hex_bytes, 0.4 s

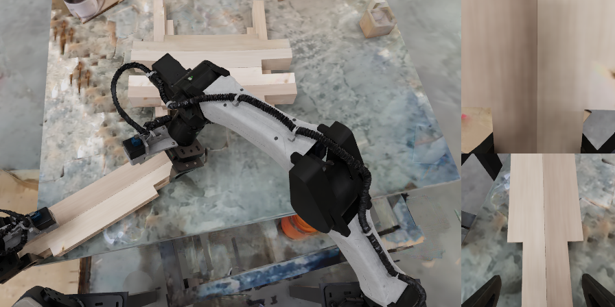R -124 650 232, -48 81 -35, -55 3 83, 82. L -387 696 60, 21 97 13, 56 -1 -83, 56. Camera 723, 2 93 36, 100 -3 0

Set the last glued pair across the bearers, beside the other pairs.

71C7E894A8018008111E3800800800801801809893
